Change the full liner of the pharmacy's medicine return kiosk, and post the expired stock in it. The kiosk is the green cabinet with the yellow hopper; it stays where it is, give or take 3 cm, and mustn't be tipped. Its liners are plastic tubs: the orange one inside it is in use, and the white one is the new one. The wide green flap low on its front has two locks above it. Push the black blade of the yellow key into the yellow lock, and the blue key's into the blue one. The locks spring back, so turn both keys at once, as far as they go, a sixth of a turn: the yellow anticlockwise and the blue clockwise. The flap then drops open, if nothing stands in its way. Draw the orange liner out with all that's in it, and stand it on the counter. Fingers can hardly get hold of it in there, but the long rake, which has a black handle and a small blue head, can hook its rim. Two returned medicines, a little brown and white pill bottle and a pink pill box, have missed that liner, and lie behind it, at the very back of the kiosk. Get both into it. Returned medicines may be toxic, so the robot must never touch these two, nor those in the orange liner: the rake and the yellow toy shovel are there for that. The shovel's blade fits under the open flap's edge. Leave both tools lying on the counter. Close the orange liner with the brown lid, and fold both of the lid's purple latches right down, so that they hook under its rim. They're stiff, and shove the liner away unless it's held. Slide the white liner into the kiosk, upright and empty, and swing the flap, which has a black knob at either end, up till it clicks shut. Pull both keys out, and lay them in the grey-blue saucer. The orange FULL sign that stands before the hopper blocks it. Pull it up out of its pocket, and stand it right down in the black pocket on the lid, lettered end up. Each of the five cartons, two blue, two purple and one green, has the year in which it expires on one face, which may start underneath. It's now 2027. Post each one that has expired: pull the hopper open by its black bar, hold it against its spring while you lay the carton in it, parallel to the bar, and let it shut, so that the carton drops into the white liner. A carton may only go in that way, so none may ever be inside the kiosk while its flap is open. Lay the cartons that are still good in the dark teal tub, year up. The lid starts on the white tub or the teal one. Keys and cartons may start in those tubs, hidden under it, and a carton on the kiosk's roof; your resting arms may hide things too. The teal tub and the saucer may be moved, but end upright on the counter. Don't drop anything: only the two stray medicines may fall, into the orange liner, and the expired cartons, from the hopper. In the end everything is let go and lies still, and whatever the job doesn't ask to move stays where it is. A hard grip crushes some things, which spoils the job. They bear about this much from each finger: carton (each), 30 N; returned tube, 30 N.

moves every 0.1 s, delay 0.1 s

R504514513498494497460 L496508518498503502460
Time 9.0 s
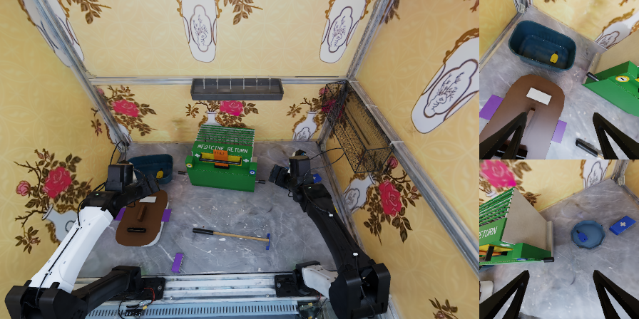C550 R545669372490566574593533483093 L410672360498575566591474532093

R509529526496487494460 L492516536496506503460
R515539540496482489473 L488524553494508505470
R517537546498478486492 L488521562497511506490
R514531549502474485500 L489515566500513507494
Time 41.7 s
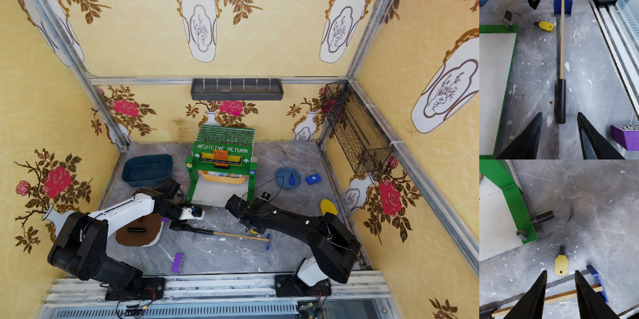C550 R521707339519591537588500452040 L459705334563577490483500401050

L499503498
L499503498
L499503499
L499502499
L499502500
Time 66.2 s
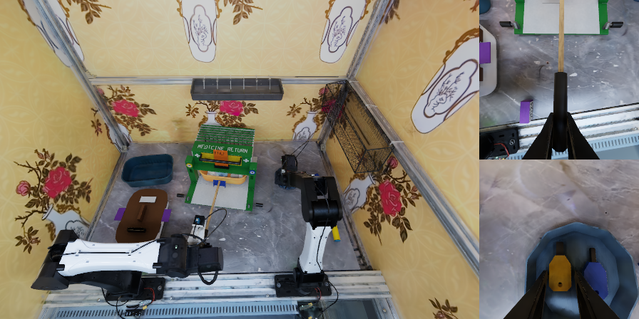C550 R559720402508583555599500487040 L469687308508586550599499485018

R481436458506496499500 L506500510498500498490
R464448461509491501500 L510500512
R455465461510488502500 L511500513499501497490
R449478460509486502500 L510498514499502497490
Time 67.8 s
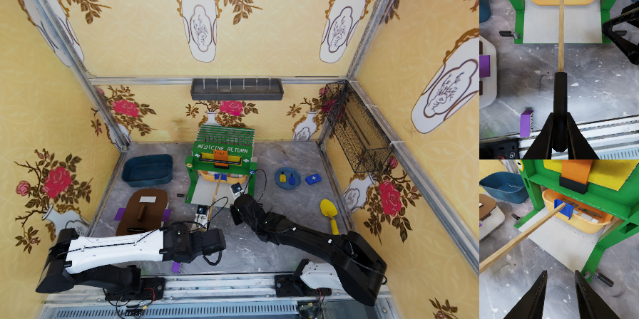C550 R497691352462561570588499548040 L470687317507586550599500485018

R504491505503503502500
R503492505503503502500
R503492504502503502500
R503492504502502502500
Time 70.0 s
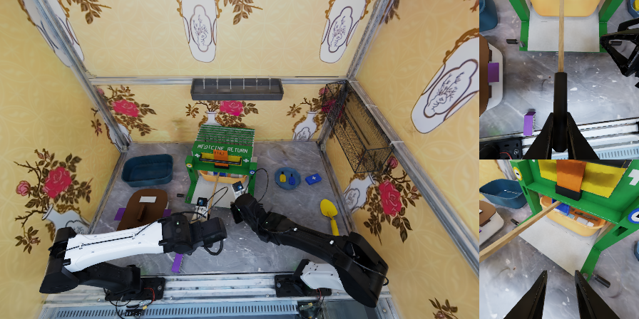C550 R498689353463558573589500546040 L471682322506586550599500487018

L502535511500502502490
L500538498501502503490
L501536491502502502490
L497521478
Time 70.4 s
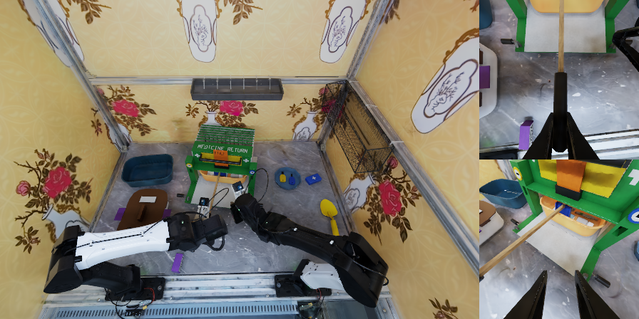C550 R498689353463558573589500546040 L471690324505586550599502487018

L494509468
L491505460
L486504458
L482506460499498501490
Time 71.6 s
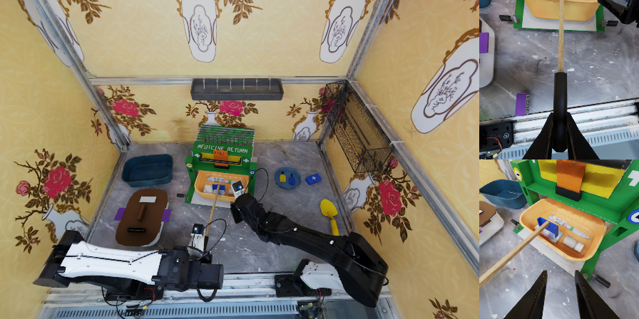C550 R498689353463558573589500546040 L471685302510585552599496487018

L468469511502487504490
L452497520504478508490
L445513525505472509490
L449520526505471508490
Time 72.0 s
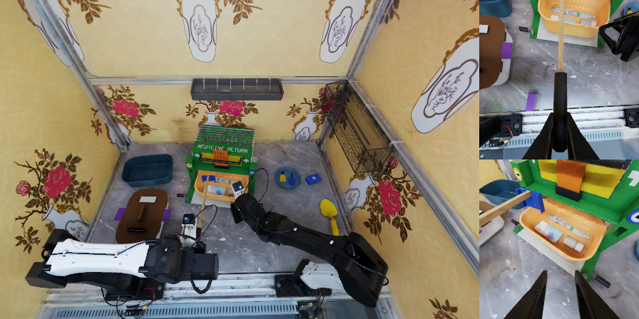C550 R498689353463558573589500546040 L465675306504584554600495500018

L455522524505471506490
L471514516504480503490
L481509508503488503490
L487505502502495504490
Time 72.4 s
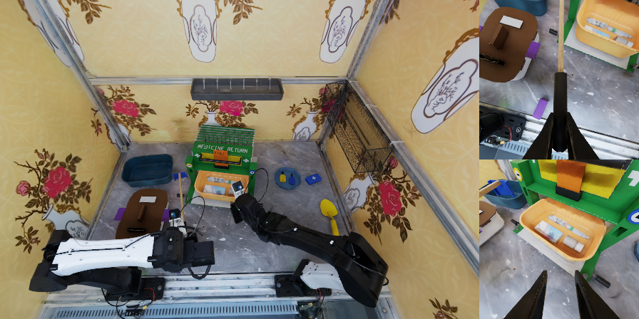C550 R498689353463558573589500546040 L455680313488582555597496526018

L488505501501497505490
L488505501501498506490
L488505501501499506490
L489504501501499506490
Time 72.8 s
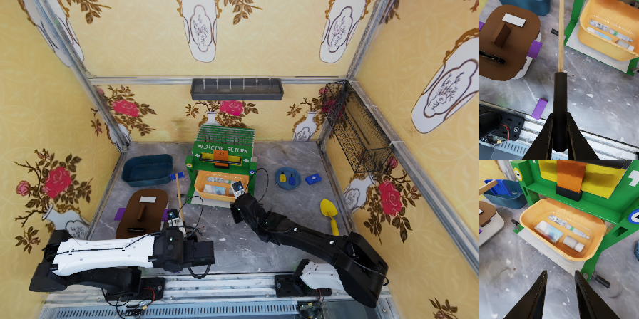C550 R498689353463558573589500546040 L455680313488582556596495528018

L491503501501500505490
L495501501500500503490
L497501500
hold
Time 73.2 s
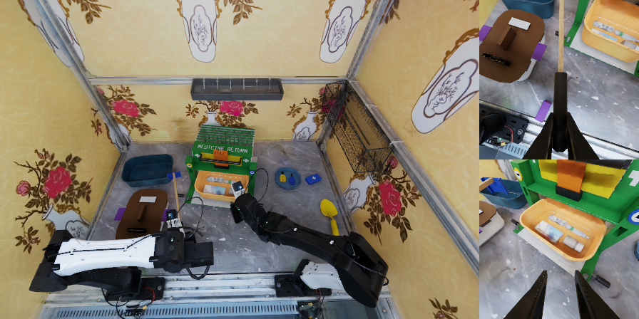C550 R498689353463558573589500546040 L452681313484581556596499529018

hold
hold
hold
R491506503496488493500
R482511506492477486500
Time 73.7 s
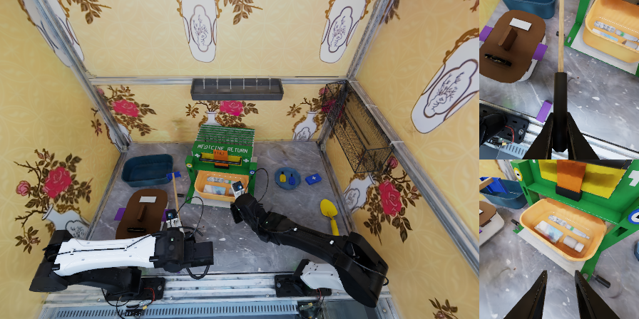C550 R498689353462558572589500547040 L452681313483581556596499529018

R479515510490468479500
R481521506489463473500
R485525501489460470500
R487526498489458469500
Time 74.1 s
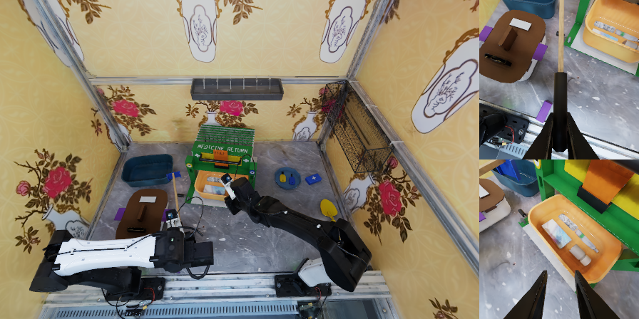C550 R491689360456569558573490567040 L452681313483581556596499529018

R485524500491457470500
R483520503492457472500
R481526501494463477500
R481534498494470482500
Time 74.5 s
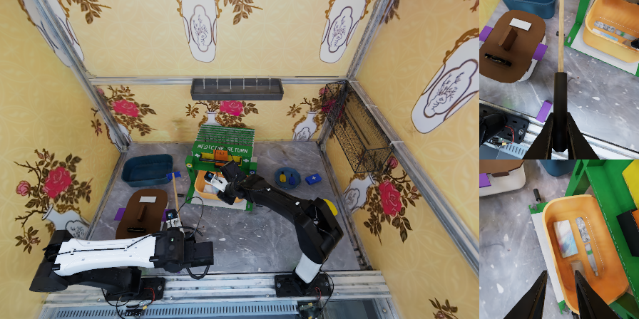C550 R482691366458582539538478590040 L452681313483581556596499529018

R489538494495480488500
R492535495496488492500
R497527495498494495500
R498522496499497497500
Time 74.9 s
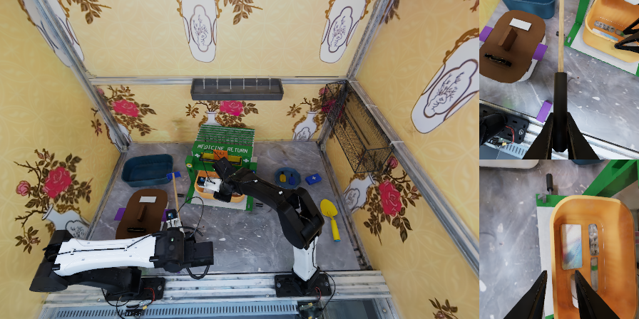C550 R478699368461587530519476595040 L452681313483581556596500529018

R500518496499498498500
R503519495498499497500
R504519493497499496500
R505519493496499496500
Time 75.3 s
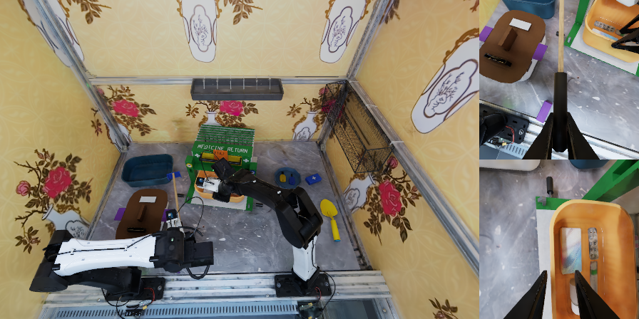C550 R477699369459586531518474595040 L452681313483581556596500529018

R505519492496499496500
R505519492496499496500
R505516493497499496500
R503510495498499498500
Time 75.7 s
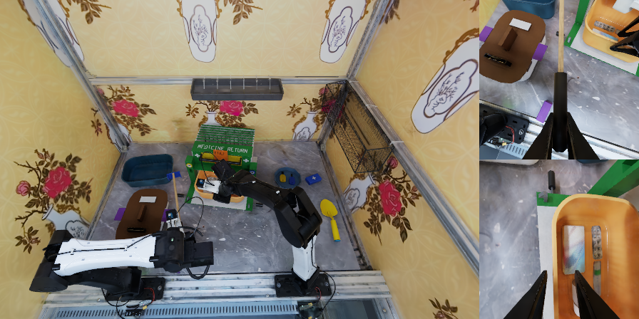C550 R477702368461587529518476595040 L452681313483581556596500529018

R501504497
hold
hold
hold
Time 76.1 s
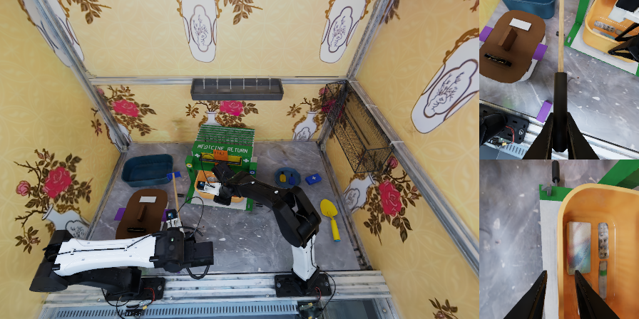C550 R478704367462588528517477596040 L452681313483581556596500529018

hold
R500499500500500500460
R500499500500500500460
R500499500500500500483
hold
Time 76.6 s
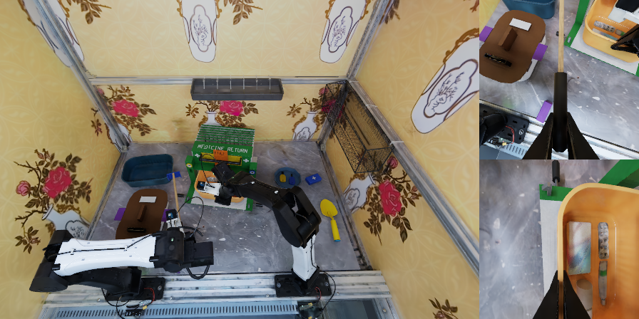C550 R478704367462588528517477596005 L452681313483581556596500529018

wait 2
R499488489500499500496
R498477478501497501496
R497473465501498500496
R499470457
R498464457504502502496
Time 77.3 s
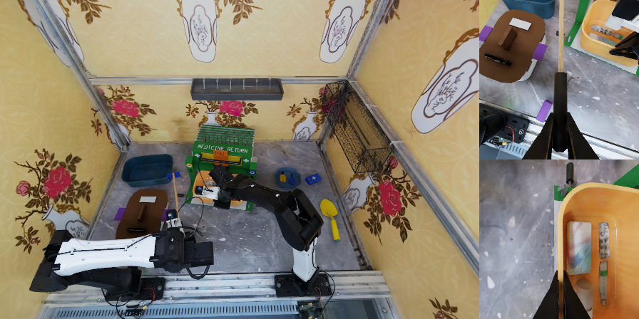C550 R477702359463590525512478597005 L452681313483581556596500529018

R498461459504504502496
R506464466504513502496
R514469471504521502496
R525480481503531502496
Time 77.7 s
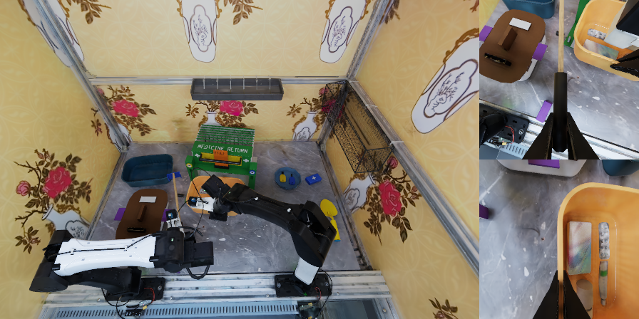C550 R475694344462589526512477597005 L452681313484581556596499529018

R531487490503537502496
R533490497503540503496
R533491499503541503496
R533489501504541504496
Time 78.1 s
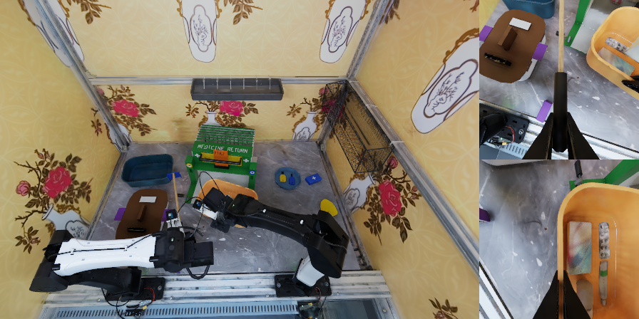C550 R483693337473590535538477589005 L452681313484581556596499529018

R534488502504542504496
R539488505504542503496
R542488506505542503496
R547488510505542502496
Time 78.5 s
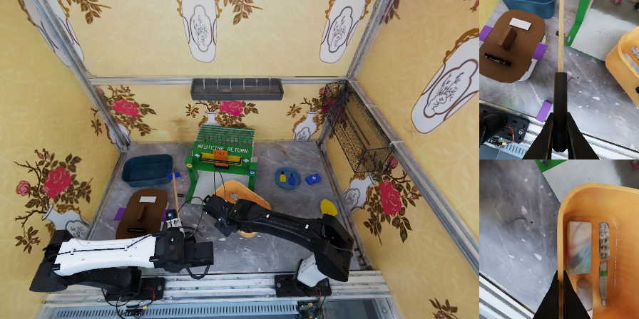C550 R491693335486590542568478570005 L452681313484581556596499529018

R551487512505543501496
R549483515506542502496
R548479518507542503496
R547483518507541501496
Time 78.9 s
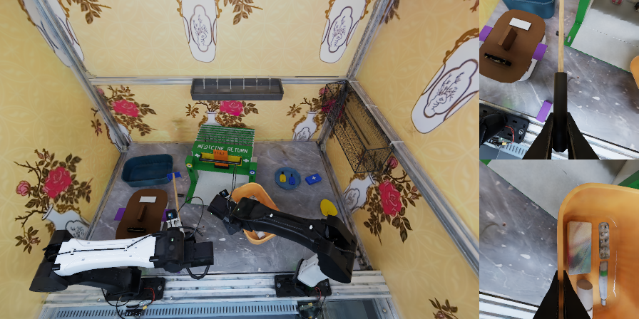C550 R502693336502590544588478541005 L452681313484581556596499529018

R547487518506540499496
R549491519506540498496
R550494518505540497496
R551497519505539497496
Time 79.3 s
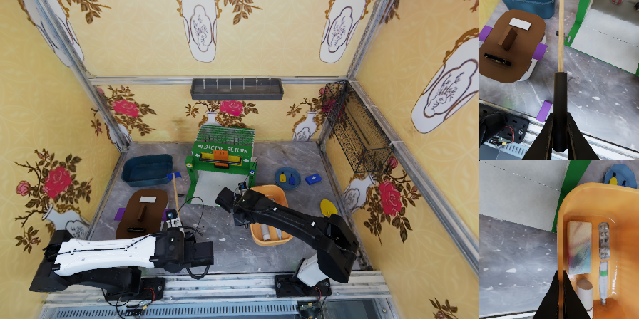C550 R512692340515590541597479510005 L452681313484581556596499529018

R551498519505538497496
R552499520505537496496
R552502520504537496496
R551503521504536495496
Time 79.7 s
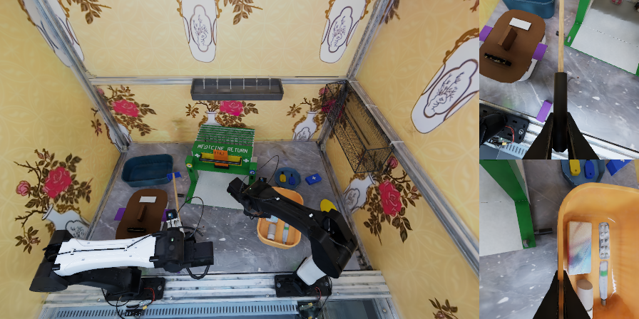C550 R527695346530590532593480469005 L452681313484581556596499529018

R550503521504535495496
R535498515504524495496
R522494508503514495496
R513503502503506495496
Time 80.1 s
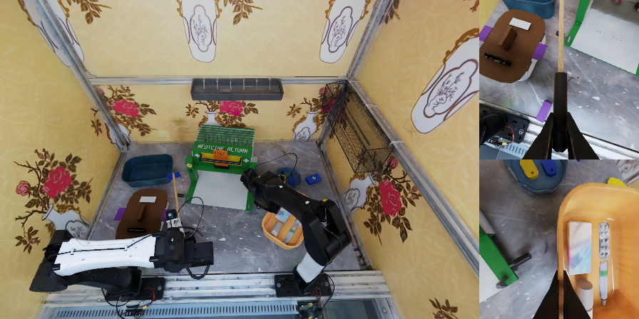C550 R539699352539590520578479442005 L452681313484581556596499529018

R511515500502503494496
R511522499501503494496
R512523499501503494496
R510515502503502495496
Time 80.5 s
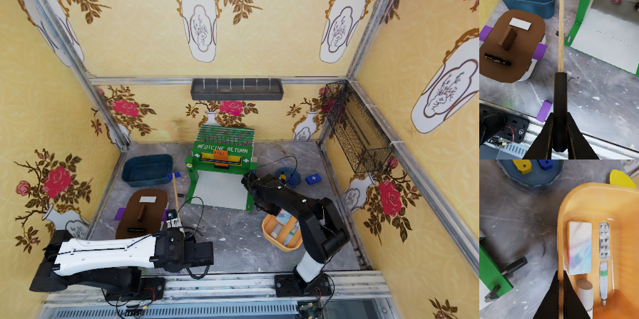C550 R540705352540590519577479440005 L452681313484581556596499529018

R509510503503502495496
R505509502502501496496
R503511500501501496496
R504507498501501496496
